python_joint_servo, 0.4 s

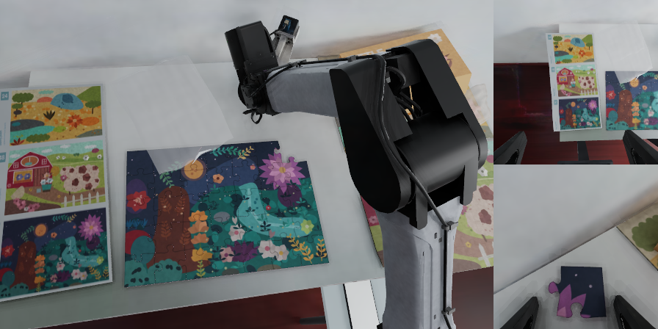R joints 18 132 82 -2 37 35, 533 -165 15, 65 -42 -63, -52 -85 3, 75. L joints 13 76 97 -84 7 11, 275 272 316, 47 -2 -88, 0 -100 2, 95. Camera 78 12 582, 41 -13 -90, -13 -99 8
right.servo_j([0.308, 2.297, 1.424, -0.036, 0.639, 0.613])
right.gripper.move(0.075)
left.servo_j([0.222, 1.334, 1.697, -1.458, 0.124, 0.188])
left.gripper.move(0.095)

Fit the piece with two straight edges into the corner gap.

right.servo_j([0.307, 2.298, 1.436, 0.001, 0.693, 0.619])
right.gripper.move(0.077)
